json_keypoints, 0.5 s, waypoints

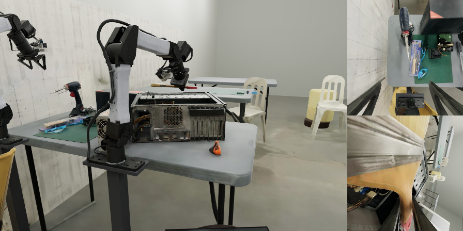R 450 -402 234, 71 7 -70, 70 -7 71, 20. L 270 354 328, 48 0 -88, -1 -100 -1, 92. Camera -613 -773 393, 90 35 -26, 37 -93 0
{"right": {"points": [364.6, -410.6, 317.9, 436.3, -400.8, 220.1, 464.3, -403.6, 248.5]}, "left": {"points": [212.4, 353.4, 433.4, 269.9, 297.8, 328.0, 270.5, 409.6, 328.6]}}

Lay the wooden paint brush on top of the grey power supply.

{"right": {"points": [174.6, -322.5, 316.0, 252.1, -310.0, 224.8, 266.3, -310.5, 238.9]}, "left": {"points": [212.3, 353.4, 433.5, 269.8, 297.8, 328.1, 270.5, 409.6, 328.7]}}
